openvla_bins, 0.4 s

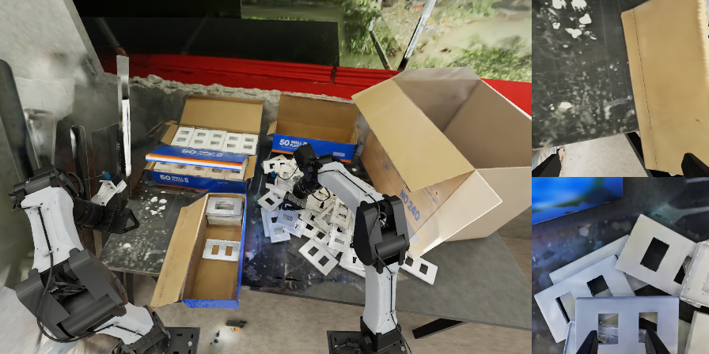R 70 91 899, -42 51 75, 29 -71 65, 37. L -398 127 721, 24 36 90, 96 6 -27, 88. Camera 841, 3 -64 -76

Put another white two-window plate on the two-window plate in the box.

137 132 132 126 130 130 100 128 128 128 128 128 128 242
